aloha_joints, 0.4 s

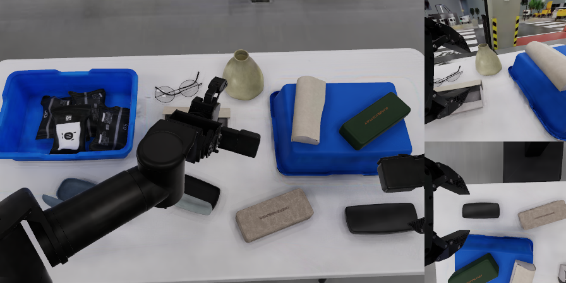R joints -46 -83 65 -125 4 39 63, 363 -371 143, 9 1 -100, 100 3 9, 83. L joints -50 15 -74 -72 -35 33 -24, 638 -21 85, 73 -28 -62, -58 22 -78, 83. Camera 136 7 852, 46 -1 -89, -3 -100 0
[-0.870, 0.255, -1.297, -1.253, -0.603, 0.580, -0.425, 0.80, -0.804, -1.456, 1.138, -2.183, 0.069, 0.689, 1.108, 0.80]

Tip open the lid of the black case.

[-0.916, 0.197, -1.286, -1.113, -0.576, 0.505, -0.407, 0.80, -0.804, -1.456, 1.138, -2.183, 0.069, 0.689, 1.108, 0.80]
